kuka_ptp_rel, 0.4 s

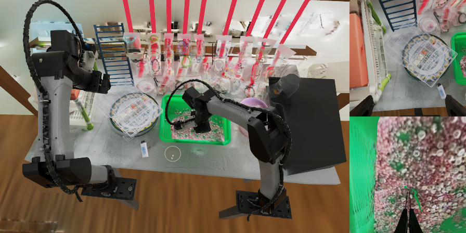R joints 44 120 90 -60 0 -62, 285 -35 30, 0 0 -100, 96 28 0, 5. L joints 12 78 99 -83 5 12, 283 356 302, 46 0 -89, -2 -100 -2, 93. Camera -125 49 871, 48 3 -87, 10 -99 2

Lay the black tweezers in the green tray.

R: PTP_REL {A1 -0.01, A2 -0.14, A3 -0.24, A4 0.08, A5 0.00, A6 0.00}
R: GRIP(0.0)
L: GRIP(93.2)
